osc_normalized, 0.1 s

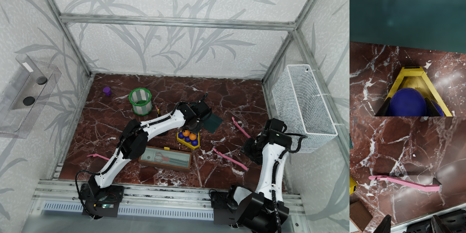R 175 -348 150, 16 11 -98, -55 -81 -18, 45. L 345 -113 58, 28 -15 -95, -50 -87 -1, 38. Camera -139 -43 972, 51 3 -86, 6 -100 0

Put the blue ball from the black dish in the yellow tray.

[0.000, 0.000, 0.000, 0.001, 0.000, -0.003, 0.02, -0.004, 0.001, -0.014, 0.005, -0.001, 0.001, 0.29]
